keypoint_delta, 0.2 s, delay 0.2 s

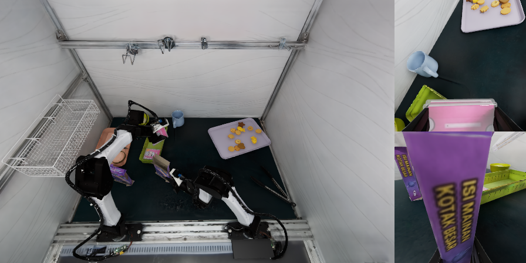R -145 880 389, -84 11 53, 54 0 84, 26. L -185 728 587, 61 63 47, 39 28 -88, 72. Camera 927, 1 78 63, 100 -1 0

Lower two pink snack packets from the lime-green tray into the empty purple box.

R500500500503500505497500496 L520458445529415577489411539
